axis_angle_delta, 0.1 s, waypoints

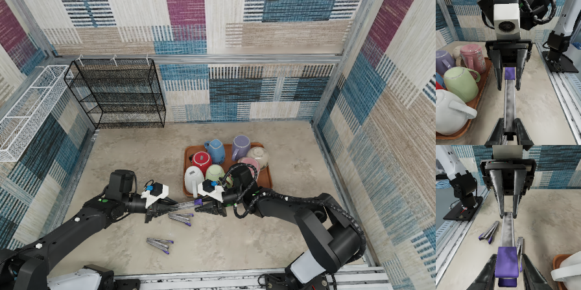R 224 8 145, -8 95 -30, 100 7 -4, 29. L 217 86 160, 7 -93 -37, -100 -8 2, 16. Camera -123 -58 883, 64 -1 -77, -3 -100 -2

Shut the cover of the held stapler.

right position: 0.0 -0.1 1.2; rotation: 0.74 -0.54 0.40 2.6; gripper: 2.9
left position: 0.0 0.1 -0.5; rotation: 0.74 0.24 0.63 2.1; gripper: 0.0
